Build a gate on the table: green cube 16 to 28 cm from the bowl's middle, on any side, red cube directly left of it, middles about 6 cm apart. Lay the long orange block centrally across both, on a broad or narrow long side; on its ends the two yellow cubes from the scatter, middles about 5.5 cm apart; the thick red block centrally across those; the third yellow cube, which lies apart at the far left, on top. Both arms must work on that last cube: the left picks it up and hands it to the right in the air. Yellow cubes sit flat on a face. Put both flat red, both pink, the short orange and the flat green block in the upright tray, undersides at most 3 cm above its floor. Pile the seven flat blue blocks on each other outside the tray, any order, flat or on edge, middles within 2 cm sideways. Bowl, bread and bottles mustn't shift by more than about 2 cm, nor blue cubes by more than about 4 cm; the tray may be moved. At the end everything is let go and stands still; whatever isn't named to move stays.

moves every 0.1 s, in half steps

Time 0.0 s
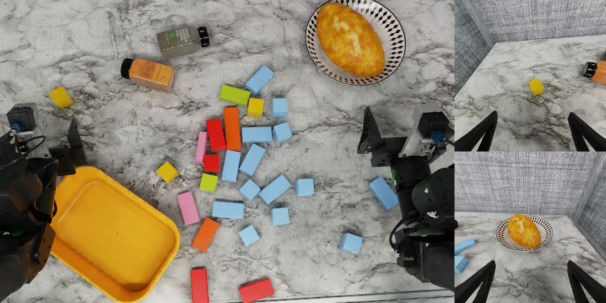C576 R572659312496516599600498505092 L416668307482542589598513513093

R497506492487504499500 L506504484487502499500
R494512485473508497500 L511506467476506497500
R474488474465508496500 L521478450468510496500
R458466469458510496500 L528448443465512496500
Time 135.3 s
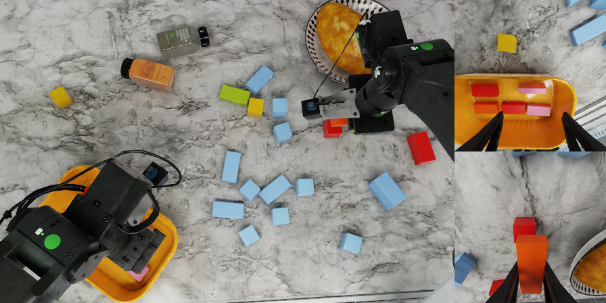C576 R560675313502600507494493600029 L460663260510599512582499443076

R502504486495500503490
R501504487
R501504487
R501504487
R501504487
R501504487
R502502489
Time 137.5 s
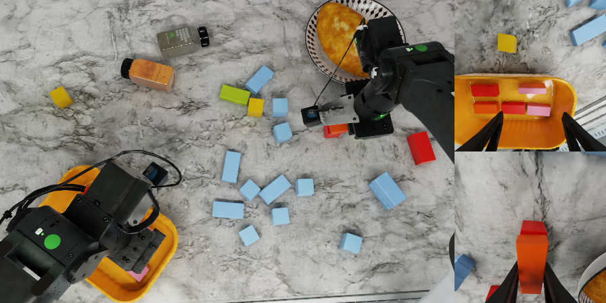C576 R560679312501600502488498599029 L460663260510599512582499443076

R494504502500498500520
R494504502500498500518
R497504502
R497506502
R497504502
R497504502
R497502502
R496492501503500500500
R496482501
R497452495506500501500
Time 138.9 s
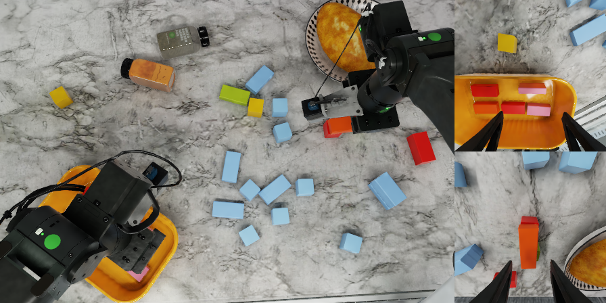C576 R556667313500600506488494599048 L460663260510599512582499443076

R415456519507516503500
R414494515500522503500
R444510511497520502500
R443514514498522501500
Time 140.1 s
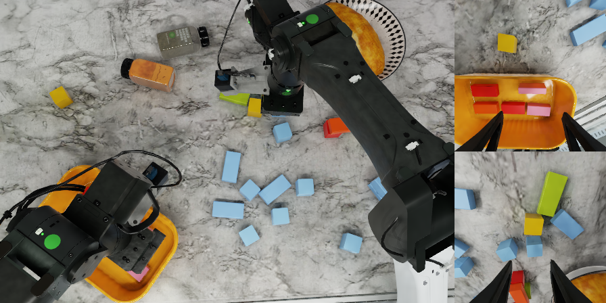C576 R521671321497600506509495599048 L460663260510599512582499443076

R451512513501518502500
R461508511501514502500
R473512507501510502500
R480514507500508500500
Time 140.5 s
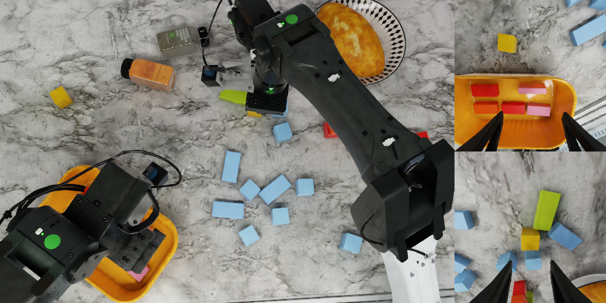C576 R516673322497600506515495599048 L460663260510599512582499443076

R484516504
R483518507
R482518506
R480516507
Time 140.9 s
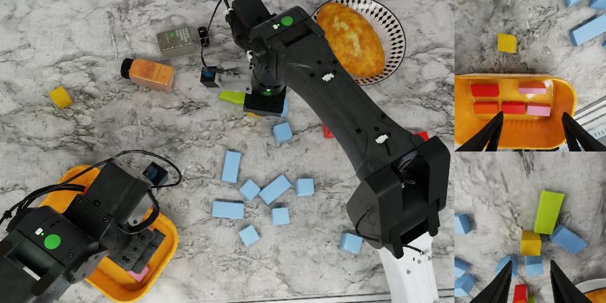C576 R515676322498600504516496599048 L460663260510599512582499443076

R480518507
R483516507
R486514505
R488512504
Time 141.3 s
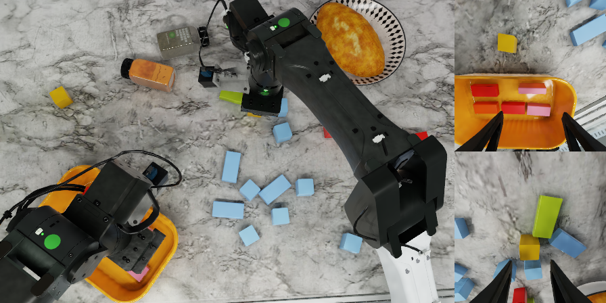C576 R514676322497600505516496599048 L460663260510599512582499443076

R490510503
R490508503
R490508503
R490508503
R490508503
R490508503
R490508503
R490508503
R490508503
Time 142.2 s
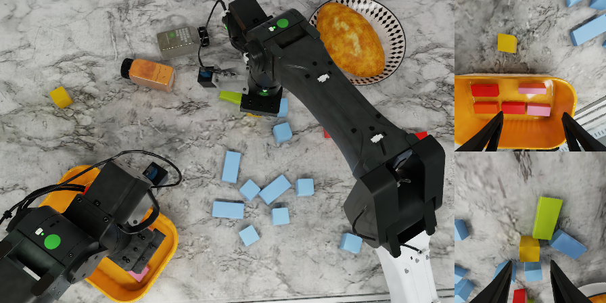C576 R514677323497600505517495599048 L460663260510599512582499443076

R491506501
R492506503
R492504503
R494504502
R494504502
R492504503
R494504502
R494504502
R494504502
R494504502
R494504502
R494504502
R494504502
R496516501498500497500
R494530499497500495500
R496540498494500495500
R498542497494502495500
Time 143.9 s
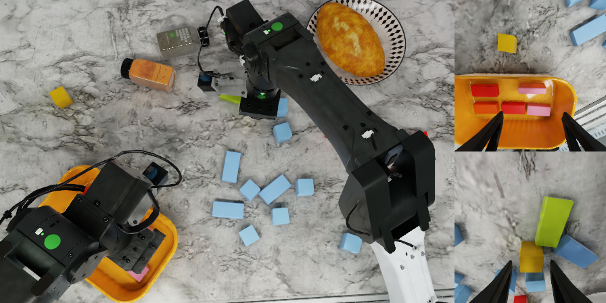C576 R514682322499600502517499599048 L460663260510599512582499443076

R497532500495502496500
R497526500497500495500
R497522500
R496516501499500498500
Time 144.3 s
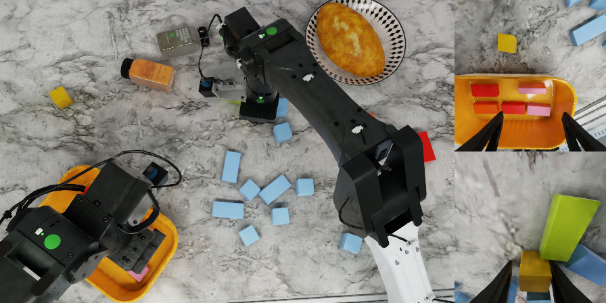C576 R515687321501600498517502599048 L460663260510599512582499443076

R495510503
R496510501
R496510501500500497490
R496508501500500497490
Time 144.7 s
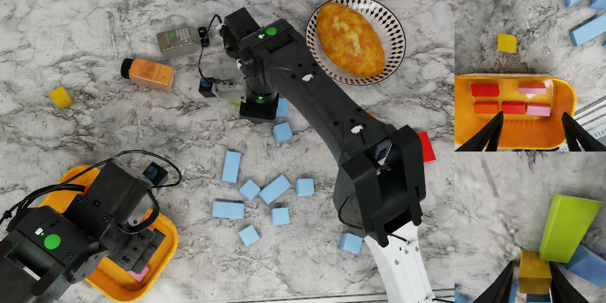C576 R515687321501600498517502599044 L460663260510599512582499443076

R496508501499500498494
R496508501
R496508501
R496508501
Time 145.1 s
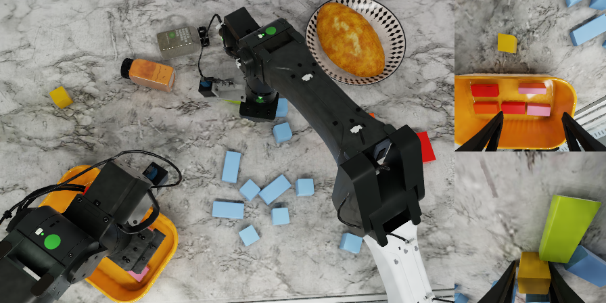C576 R515687321502600498517502599038 L460663260510599512582499443076

R496508501500500500463
R496508501500500500463
R496508498499500498473
R496508498499500498473
R496508498499500498473
R496498501503500500490
R494490502
R496478501504500502490
R497468500
R499438498508500504490
R499410498511500505490
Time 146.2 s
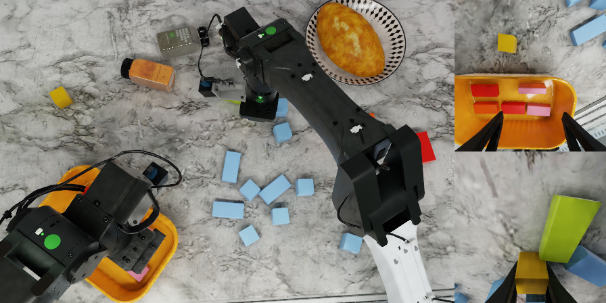C576 R515687321502600498517502599028 L460663260510599512582499443076

R499406498511500505490
R513390498512496506490 L502488506
R531382495513492505490 L504478509
R545382490511490505490 L508468514
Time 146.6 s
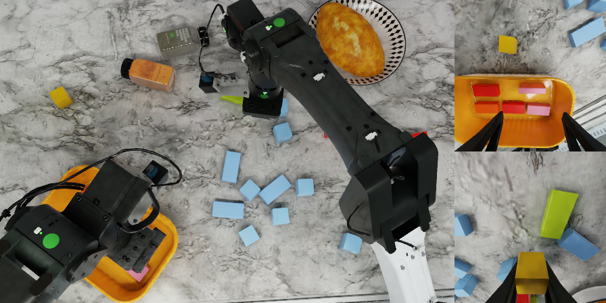C576 R516676320500600500515500599028 L460661261510599513582499443076

R553388489510488503490 L521474536504498495500
R557398491510488503490 L532484555506496491500
R558408488508486501490 L543492570509492489500
R542426487507488500490 L537492562509494489500
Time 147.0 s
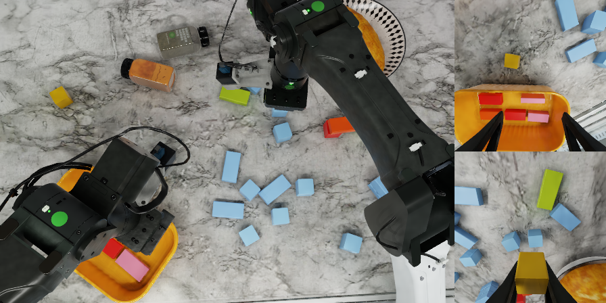C576 R524664320499600503511497599028 L464659268512598516583499444076

R546432492511486502490 L543494567511492487500
R555436495514484502490 L546500575511490487500
R566434499520482503490 L553506588510488486500
R550436508521486505490 L542504568508490487500
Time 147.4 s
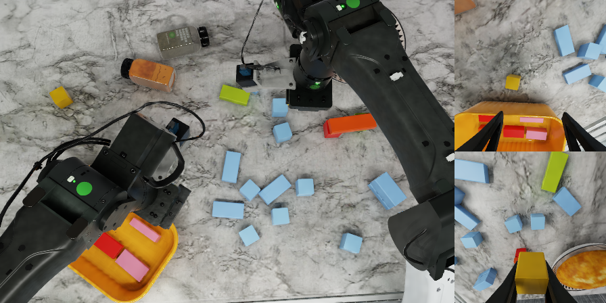C576 R532659318499600505506495600029 L471661278515597519585498447076

R549458507521482505490 L540502570508490487500
R556484502518480502490 L544502572508490487500
R568504495516478498490 L552506586508488487500
R569512500516480498490 L554512589508488487500
